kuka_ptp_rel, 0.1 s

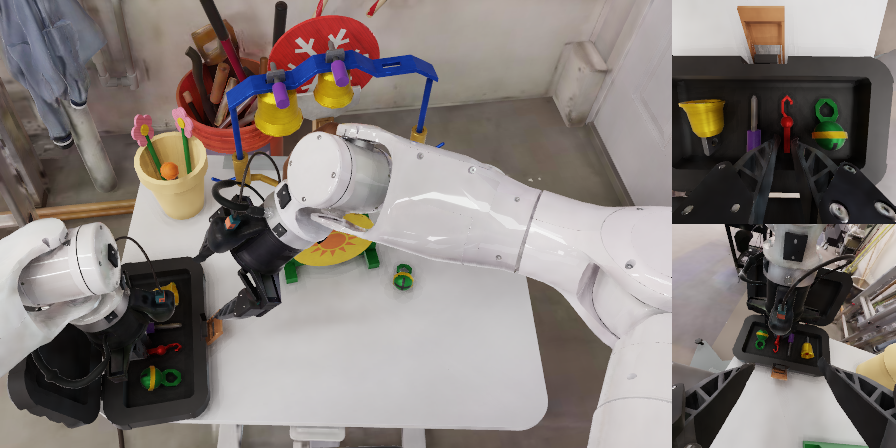R joints -6 -63 -5 -89 42 22 47, 391 122 151, -11 64 -76, 94 31 12, 78. L joints 46 -27 -28 -107 4 48 -70, 354 233 25, 2 -10 -99, -99 -16 0, 18. Camera 7 -15 868, 56 -3 -83, -1 -100 3

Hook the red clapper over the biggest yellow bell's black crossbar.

R: GRIP(78.1)
L: PTP_REL {A1 0.01, A2 0.04, A3 -0.01, A4 0.07, A5 -0.01, A6 0.00, A7 0.00}
L: GRIP(0.0)
